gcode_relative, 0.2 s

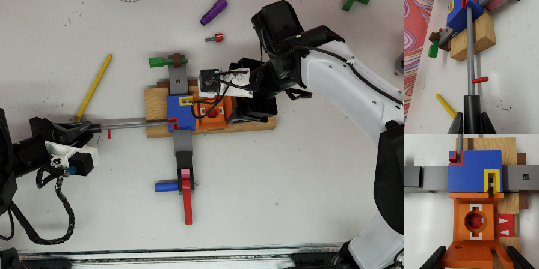R 309 -92 78, -4 50 -86, 100 7 0, 64. L 267 183 52, 52 -71 -47, -70 -4 -71, 17. Camera 0 0 854, 31 -5 -95, -3 -100 4

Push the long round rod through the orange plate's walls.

T1 G91 G1 X-0.2 Y-0.3 Z0.4 A0.0 B0.0 C0.0 S22.2
T2 G91 G1 X0.5 Y-7.1 Z0.7 A0.0 B0.0 C0.0 S0.0
